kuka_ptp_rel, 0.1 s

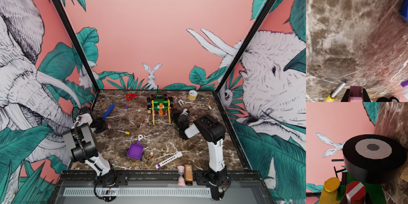R joints 29 123 44 74 12 92, 465 -95 90, 96 27 -8, -8 0 -100, 18. L joints 28 97 62 -48 23 -78, 311 393 56, 28 -30 -91, 94 28 20, 13. Camera -118 71 880, 63 -2 -77, 0 -100 2

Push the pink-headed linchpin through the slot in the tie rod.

R: GRIP(0.0)
L: PTP_REL {A1 -0.82, A2 -0.88, A3 -1.13, A4 1.54, A5 0.77, A6 2.54}
L: GRIP(0.0)
